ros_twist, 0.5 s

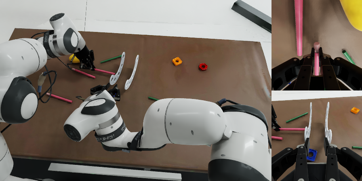R 462 125 147, 83 -21 -52, -22 -97 5, 35. L 639 266 30, -7 -28 -96, 98 -21 -1, 11. Camera 14 -5 929, 48 2 -87, 6 -100 1

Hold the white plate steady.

right_twist: {linear: {x: 0.014, y: 0.030, z: -0.039}, angular: {x: -0.02, y: -0.22, z: -0.02}}
right_gripper: {position: 0.035}
left_twist: {linear: {x: 0.000, y: -0.003, z: 0.001}, angular: {x: 0.00, y: 0.00, z: 0.00}}
left_gripper: {position: 0.000}
